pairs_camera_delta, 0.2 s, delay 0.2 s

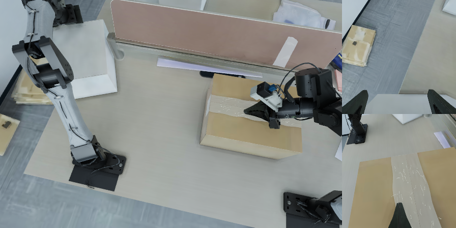R 250 -8 611, -76 7 65, 30 -85 44, 0. L -444 -414 824, -12 -26 96, 98 -18 7, 89. Camera 749, 0 -36 -93

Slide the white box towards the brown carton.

R: position x=+0 y=+0 z=+0 rotation rx=+0.0 ry=+0.0 rz=+0.0 | L: position x=-1 y=+63 z=-14 rotation rx=-11.6 ry=+0.7 rz=-8.8 grip=+1
